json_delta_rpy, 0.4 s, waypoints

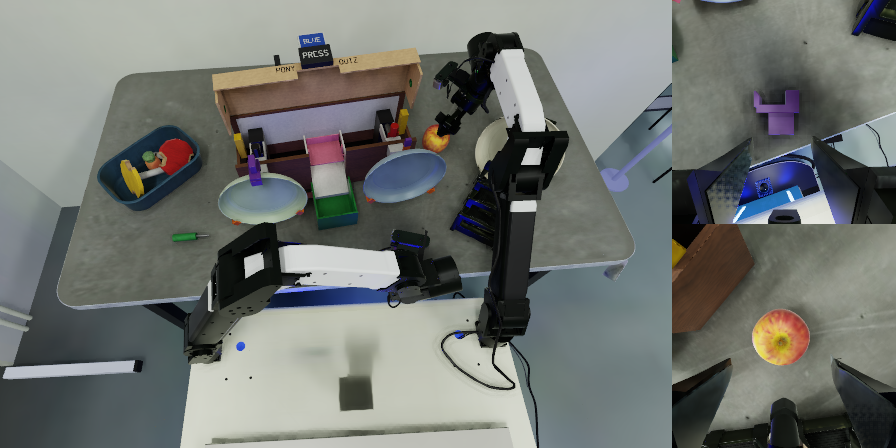R 503 -283 111, 17 19 -97, 74 -67 0, 84. L 141 -127 48, 51 -16 -85, -28 -96 1, 52. Camera -150 31 819, 47 -1 -88, -5 -100 -1

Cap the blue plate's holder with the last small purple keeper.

{"right": {"grip": 0.98}, "left": {"position": {"x": 21.9, "y": -6.2, "z": -33.1}, "rotation": {"roll": 0.0, "pitch": -0.5, "yaw": -0.1}, "grip": 0.57}}
